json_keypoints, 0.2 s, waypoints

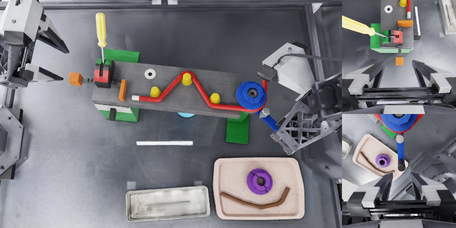R -5 -261 218, 1 0 -100, 65 -76 1, 34. L 116 200 249, -1 -54 -84, -99 10 -5, 54. Camera -151 -22 794, 29 1 -96, 0 -100 -1
{"right": {"points": [-5.7, -260.3, 338.3, -22.3, -240.3, 218.1, 12.4, -281.3, 218.5]}, "left": {"points": [117.4, 264.7, 350.3, 78.9, 203.6, 247.5, 152.5, 196.3, 251.0]}}

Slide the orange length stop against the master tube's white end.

{"right": {"points": [-5.9, -260.5, 338.7, -22.3, -240.4, 218.4, 12.8, -281.4, 218.9]}, "left": {"points": [122.2, 271.5, 327.9, 78.6, 215.8, 224.2, 151.6, 207.2, 224.2]}}
